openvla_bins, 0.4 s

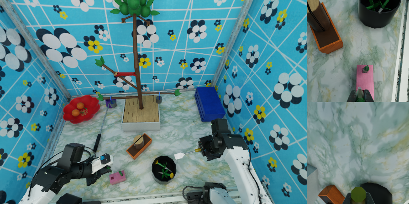R 238 238 711, -18 40 90, 27 90 -35, 14. L -206 310 650, 66 29 69, 33 71 -62, 8. Camera 839, -1 -65 -76

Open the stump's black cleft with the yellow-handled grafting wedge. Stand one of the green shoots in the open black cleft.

104 110 118 156 121 97 0 141 93 145 146 130 93 0
